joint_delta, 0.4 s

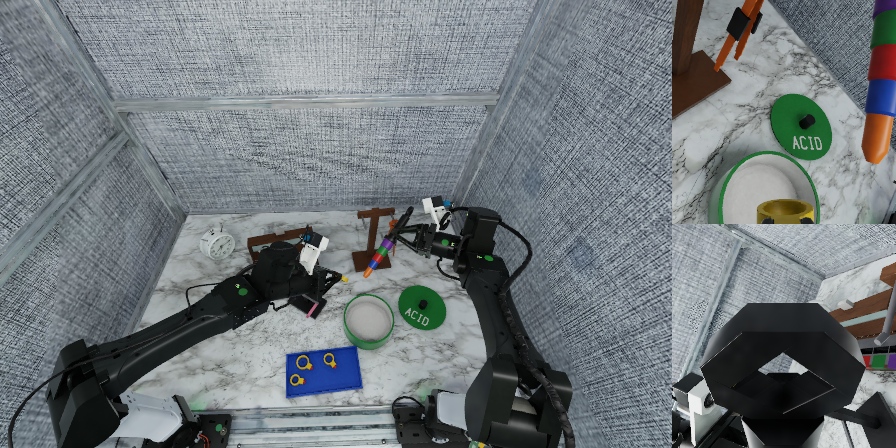R joints -13 80 65 -13 -74 36, 360 -222 319, 46 88 -14, 35 -32 -88, 20. L joints -47 87 69 -11 13 -26, 285 -67 250, 40 -78 -47, -62 -61 48, 12. Camera -61 -66 846, 66 -1 -76, -3 -100 -1

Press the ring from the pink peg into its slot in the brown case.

R500500500502500501480 L609623660249325415488
